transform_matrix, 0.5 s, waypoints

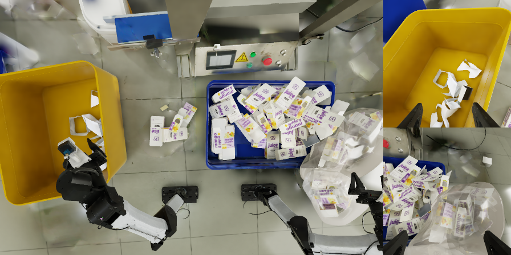R 218 -459 415, 75 -18 -64, -6 -98 20, 95. L 340 553 388, 55 53 -64, 50 -83 -26, 63. Camera 476 221 1063, -11 -6 -99, 0 -100 6
right matrix: 0.661 -0.062 0.748 0.218 0.108 -0.978 -0.176 -0.459 0.743 0.197 -0.640 0.415; gripper: 0.095
left matrix: 0.666 0.503 0.550 0.340 0.182 -0.825 0.534 0.553 0.723 -0.256 -0.642 0.388; gripper: 0.063

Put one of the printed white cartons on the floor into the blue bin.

right matrix: 0.660 -0.062 0.748 0.218 0.107 -0.979 -0.176 -0.459 0.743 0.196 -0.639 0.415
left matrix: 0.904 -0.014 0.428 0.369 -0.094 -0.982 0.166 0.355 0.418 -0.191 -0.888 0.334; gripper: 0.064
